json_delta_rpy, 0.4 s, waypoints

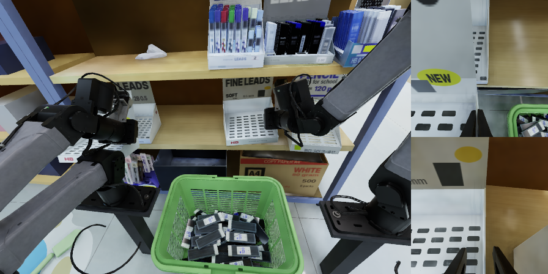R 322 -127 67, 89 13 -44, 15 -99 1, 33. L 170 321 83, 73 6 -68, 7 -100 -2, 3. Camera -244 -1 405, 78 17 -61, 15 -99 -8

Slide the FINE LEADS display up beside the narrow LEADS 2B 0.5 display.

{"right": {"position": {"x": 14.4, "y": 5.3, "z": 0.1}, "rotation": {"roll": 0.6, "pitch": -1.1, "yaw": 0.5}, "grip": 0.00}, "left": {"position": {"x": 5.8, "y": -6.6, "z": 15.7}, "rotation": {"roll": -1.2, "pitch": -2.2, "yaw": -1.4}, "grip": 0.01}}
